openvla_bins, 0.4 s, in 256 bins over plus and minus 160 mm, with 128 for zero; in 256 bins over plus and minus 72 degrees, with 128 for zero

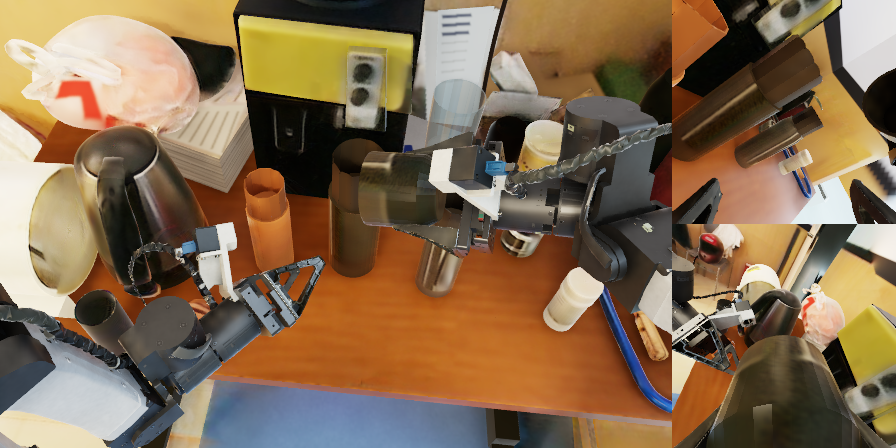R 79 -34 564, -92 -11 37, 19 -97 16, 75. L -42 56 663, 72 -57 39, 37 -16 -91, 92. Camera 735, 1 -59 -81

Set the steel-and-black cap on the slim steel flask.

145 113 111 148 156 100 92 156 147 171 149 68 132 255
